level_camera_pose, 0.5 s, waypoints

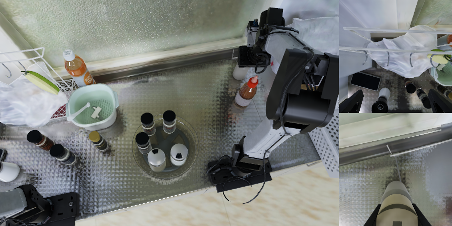R 278 654 524, -1 91 41, 100 1 1, 42. L -488 443 291, -11 89 44, 98 1 21, 94. Camera 742, 0 90 44, 100 0 0
R569663381499591541600501501042 L378611323489589544598501521094

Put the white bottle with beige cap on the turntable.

R563642369497594534600502505000 L378611323489589544598501521095
